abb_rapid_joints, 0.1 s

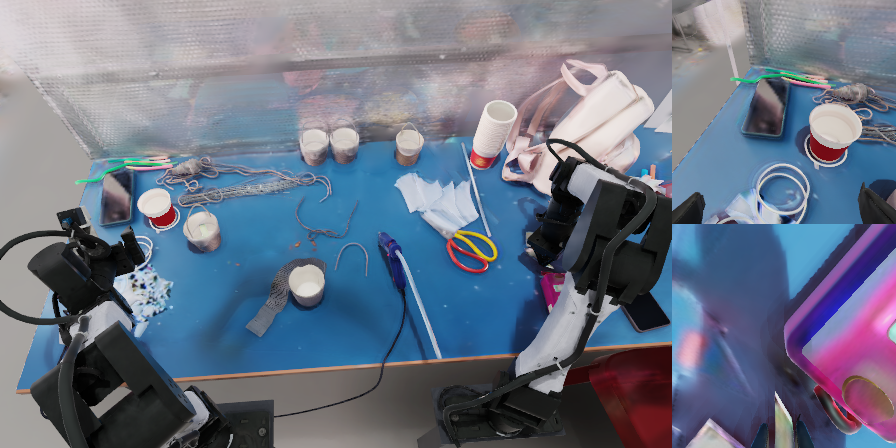R joints -26 119 82 -61 11 117, 302 -443 15, -19 -11 -98, -61 79 3, 13. L joints 40 78 32 21 23 9, 339 461 153, 90 25 -37, 27 -96 1, 88. Camera -95 36 828, 54 -2 -84, -7 -100 -1
T_ROB_R: MoveAbsJ [-26.3,118.6,81.9,-60.6,11.1,116.8], vmax, fine, tool0;
T_ROB_R: g_MoveTo 13.1;
T_ROB_L: MoveAbsJ [40.0,77.6,32.2,21.4,23.3,9.2], vmax, fine, tool0;
T_ROB_L: g_MoveTo 88.0;

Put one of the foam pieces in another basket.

T_ROB_R: g_MoveTo 5.9;
T_ROB_L: g_MoveTo 87.4;
